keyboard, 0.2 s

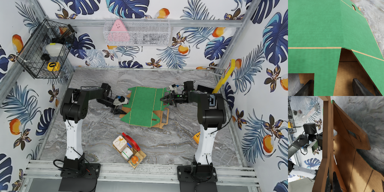R 107 825 530, -94 32 14, 31 95 -6, 3. L -130 888 497, 84 52 -13, -15 0 -99, 61. Camera 903, -1 83 56, 100 1 0

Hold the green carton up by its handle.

R> a1 r3 s5 x3
